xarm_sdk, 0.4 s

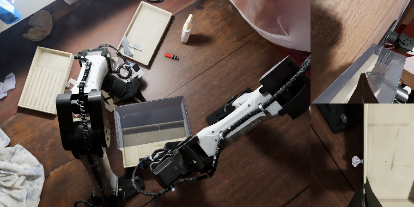R -16 34 46, 0 21 -98, 89 -44 -9, 3. L 193 0 52, -70 -43 -57, -25 -59 76, 0. Camera 46 56 856, 15 -10 -98, -56 -83 0
right.set_servo_cartesian([-16.2, 33.9, 45.8, -174.5, -11.0, 62.4])
right.set_gripper_position(25)
left.set_servo_cartesian([192.7, 0.4, 51.9, 126.6, 17.9, -45.7])
left.set_gripper_position(0)

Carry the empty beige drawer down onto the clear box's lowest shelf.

right.set_servo_cartesian([-14.6, 29.3, 27.9, -179.3, -11.3, 63.6])
right.set_gripper_position(0)
left.set_servo_cartesian([192.5, 1.4, 52.8, 127.8, 15.8, -45.3])
